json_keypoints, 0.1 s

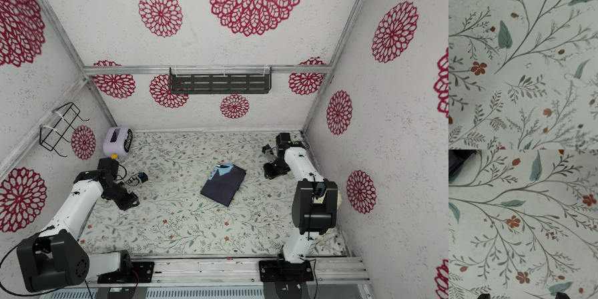R 366 -287 115, 18 15 -97, 38 -92 -7, 41. L 240 305 119, 18 -18 -97, -70 -72 1, 41. Camera -130 -67 875, 65 -1 -76, -1 -100 0
{"right": {"points": [344.0, -305.2, 231.5, 354.5, -259.1, 117.0, 377.7, -315.8, 112.8]}, "left": {"points": [218.9, 327.1, 234.8, 218.7, 283.4, 118.9, 261.5, 327.4, 118.5]}}

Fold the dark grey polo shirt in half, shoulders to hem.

{"right": {"points": [349.4, -307.1, 230.5, 365.4, -266.9, 114.4, 386.9, -325.1, 113.8]}, "left": {"points": [219.0, 327.1, 234.9, 218.6, 282.9, 119.1, 261.9, 327.4, 118.6]}}
